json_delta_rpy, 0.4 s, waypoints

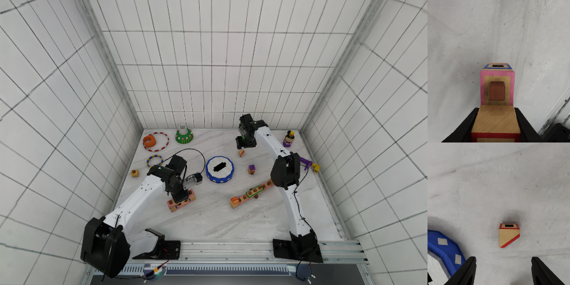R 521 -113 93, 28 11 -95, 22 -97 -5, 56. L 201 193 132, 11 -22 -97, -87 -49 1, 31. Camera -129 61 893, 65 0 -76, 0 -100 0

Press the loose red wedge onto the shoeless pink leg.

{"right": {"position": {"x": -0.5, "y": -5.8, "z": -24.7}, "rotation": {"roll": -3.1, "pitch": 2.0, "yaw": 0.5}, "grip": 0.60}, "left": {"position": {"x": -0.3, "y": 2.3, "z": 2.8}, "rotation": {"roll": 0.7, "pitch": -0.3, "yaw": 0.1}, "grip": 0.00}}
